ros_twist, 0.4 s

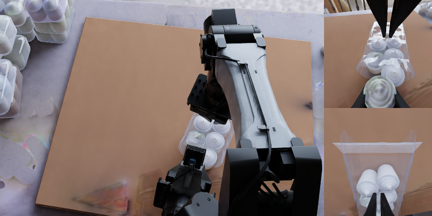R 391 -95 84, -2 0 -100, -31 -95 1, 8. L 293 -61 57, 87 -15 -48, -17 -98 -1, 35. Camera 54 -27 806, 43 5 -90, 11 -99 0

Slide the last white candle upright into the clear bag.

right_twist: {linear: {x: 0.001, y: 0.000, z: 0.000}, angular: {x: 0.00, y: -0.01, z: 0.00}}
right_gripper: {position: 0.000}
left_twist: {linear: {x: 0.031, y: -0.016, z: -0.012}, angular: {x: 0.00, y: 0.03, z: -0.01}}
left_gripper: {position: 0.030}
